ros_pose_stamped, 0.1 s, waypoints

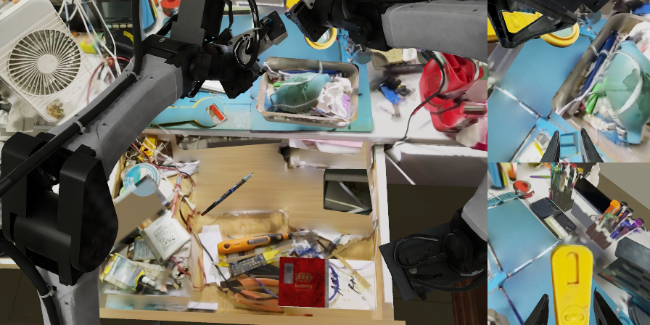R 500 -206 115, 78 25 -58, 44 -87 22, 41. L 418 -97 87, 24 -63 -74, -97 -16 -18, 18. Camera -3 5 700, 37 -3 -93, -30 -95 -9
right_pose: {position: {x: 0.5003, y: -0.2060, z: 0.1151}, orientation: {x: -0.850, y: -0.257, z: -0.461, w: 0.008}}
right_gripper: {position: 0.0409}
left_pose: {position: {x: 0.4182, y: -0.0967, z: 0.0869}, orientation: {x: 0.691, y: -0.627, z: 0.321, w: 0.162}}
left_gripper: {position: 0.0182}

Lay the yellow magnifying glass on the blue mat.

right_pose: {position: {x: 0.5380, y: -0.1866, z: 0.0851}, orientation: {x: -0.887, y: -0.232, z: -0.398, w: 0.031}}
right_gripper: {position: 0.0000}
left_pose: {position: {x: 0.4059, y: -0.1221, z: 0.0649}, orientation: {x: 0.646, y: -0.678, z: 0.304, w: 0.175}}
left_gripper: {position: 0.0000}
